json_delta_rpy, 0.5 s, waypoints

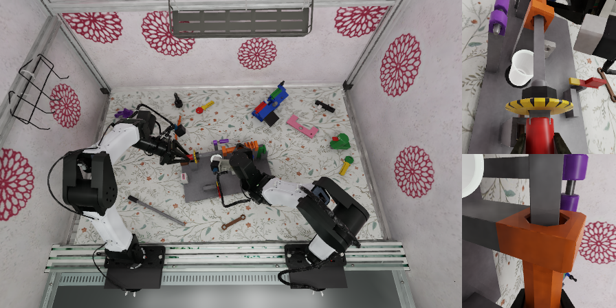R 365 -56 112, 89 16 -43, 42 8 90, 20. L 332 138 113, -11 -80 -58, -91 -16 39, 21. Camera -42 -35 905, 44 1 -90, -1 -100 -2

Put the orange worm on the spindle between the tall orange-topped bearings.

{"right": {"grip": 0.20}, "left": {"position": {"x": 1.5, "y": -13.4, "z": -0.3}, "rotation": {"roll": -0.1, "pitch": -0.5, "yaw": 0.6}, "grip": 0.00}}
